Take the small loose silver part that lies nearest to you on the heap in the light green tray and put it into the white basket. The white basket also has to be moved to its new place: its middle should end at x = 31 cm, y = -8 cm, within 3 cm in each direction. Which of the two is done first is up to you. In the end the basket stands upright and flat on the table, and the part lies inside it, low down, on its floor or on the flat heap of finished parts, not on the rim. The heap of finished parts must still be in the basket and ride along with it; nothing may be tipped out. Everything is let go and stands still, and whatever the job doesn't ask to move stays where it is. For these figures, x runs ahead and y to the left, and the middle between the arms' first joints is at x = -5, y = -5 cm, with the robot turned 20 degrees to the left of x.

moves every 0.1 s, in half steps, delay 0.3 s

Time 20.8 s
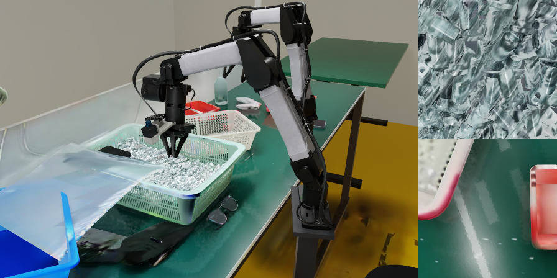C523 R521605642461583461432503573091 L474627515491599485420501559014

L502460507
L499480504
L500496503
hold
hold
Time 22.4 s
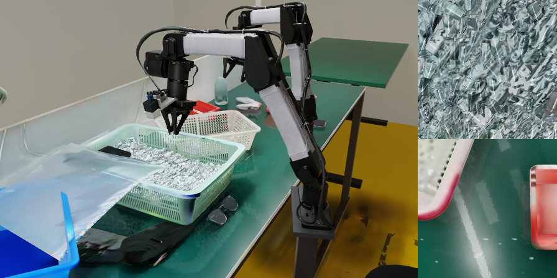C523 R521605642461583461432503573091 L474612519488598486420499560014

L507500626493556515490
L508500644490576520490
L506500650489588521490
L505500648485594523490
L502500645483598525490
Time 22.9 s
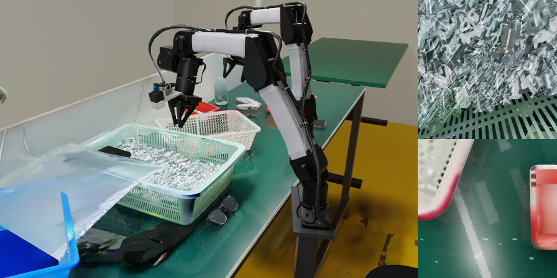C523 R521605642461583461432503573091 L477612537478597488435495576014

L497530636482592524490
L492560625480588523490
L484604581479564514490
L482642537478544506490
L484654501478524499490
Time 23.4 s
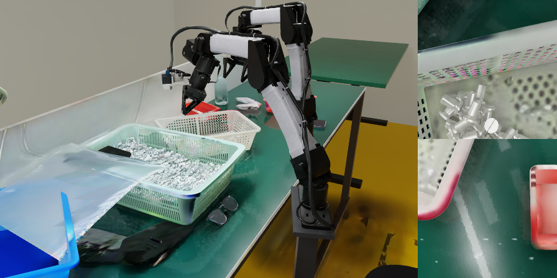C523 R521605642461583461432503573091 L478615572457590506491489599014

L487646485481514495490
L489606479486508495490
L489576479491504496490
L489546479492502497490
L491532478494502498490
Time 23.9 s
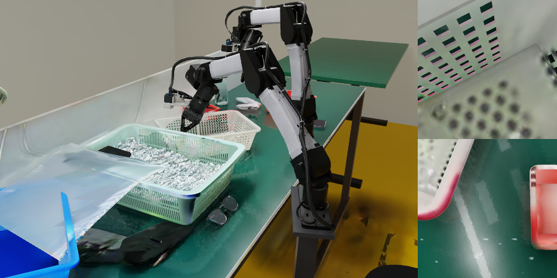C523 R521605642461583461432503573091 L476639583454588511515495599014

L493526480495502496490
L494524478495502496490
L494520478495502496490
L496520479495502496490
L495518481495500496490
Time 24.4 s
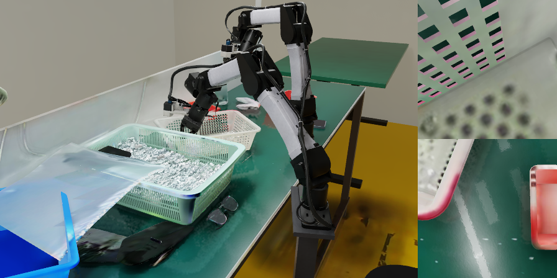C523 R521605642461583461432503573091 L475644583454588511516496599014

L497512485
L499508492
L502508497
L502504501
hold
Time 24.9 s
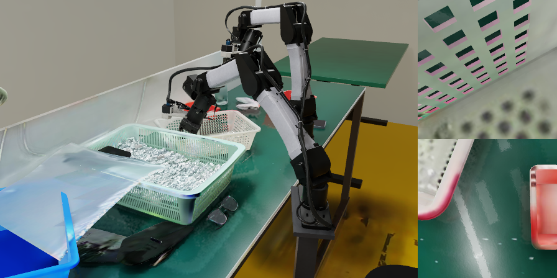C523 R521605642461583461432503573091 L474646580455589509516498599014

hold
L500500503500500500522
L502500501500500500522
L500500503500500500517
hold
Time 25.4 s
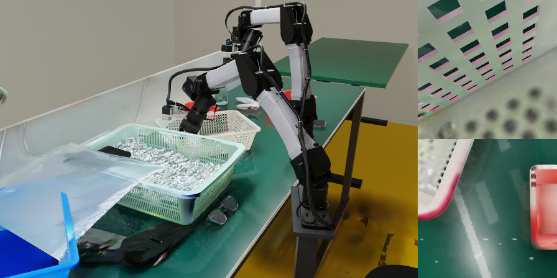C523 R521605642461583461432503573091 L474647580455589508516499599016

hold
hold
L502494501
L502492501
L509478502
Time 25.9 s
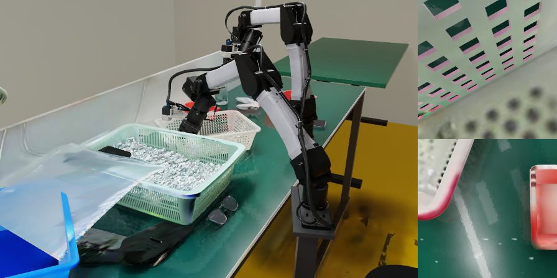C523 R521605642461583461432503573091 L474647580455589508516499599035

L516464499
L528436499
L536404500
L548374499506500505500
L554352506510498507500
L546350512514498511500
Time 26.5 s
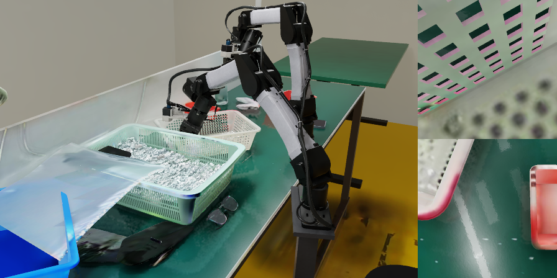C523 R521605642461583461432503573091 L476647578457590506516502599035

L536354515516496512500
L523374513516496515500
L516392512515496514500
L510414507513496513500
L504428508511496511500
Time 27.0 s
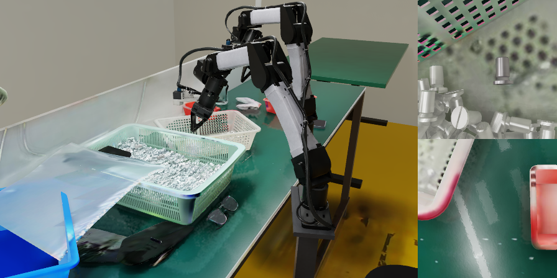C523 R521605642461583461432503573091 L487630576461592503518504598035

L502434507511496511500
L501436508511498511500
L501438508511498511500
L501438508511498511500
L501438508511498511500
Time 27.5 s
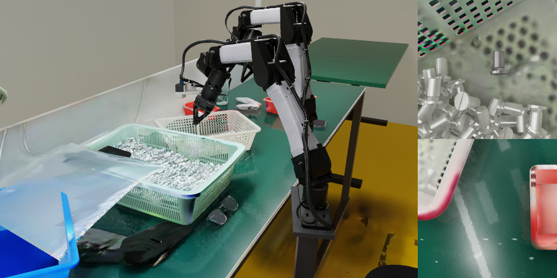C523 R521605642461583461432503573091 L488626577460592504517503599035

L500444507511498511500
L499460504507498508500
L499484502
L498506499
L501512498
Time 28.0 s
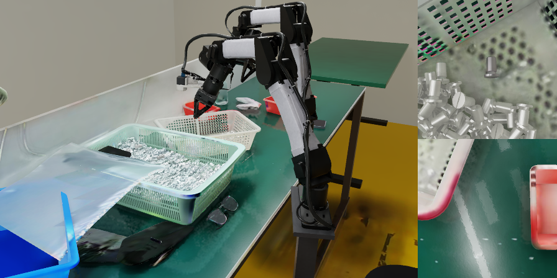C523 R521605642461583461432503573091 L488619578456589508516499599035

L501514498
L501514498
L501512498
L501512498
L501512498
L501512498
L501512498
L501512498
L501512498
L501512498
L501510498
L501510498
L501510498
L501510498
L501506498
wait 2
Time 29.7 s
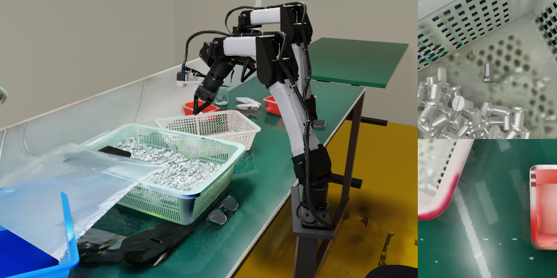C523 R521605642461583461432503573091 L488617578455589509516498599035

hold
hold
hold
hold
hold
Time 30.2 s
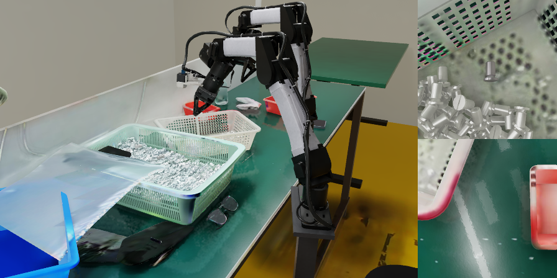C523 R521605642461583461432503573091 L488618578455589508516499599035

done
